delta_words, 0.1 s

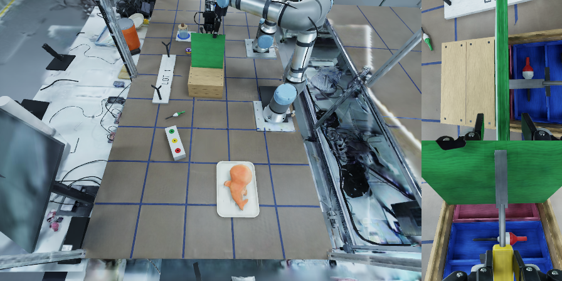R 10 802 1252, -3 73 -69, -100 0 4, 22. L 48 696 1157, -22 92 -31, 4 33 94, 44. Camera 1014, 3 87 48, 100 -3 0

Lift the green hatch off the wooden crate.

R right 0 close 22 L left 2 down 6 near 2 tipaway 0 close 1
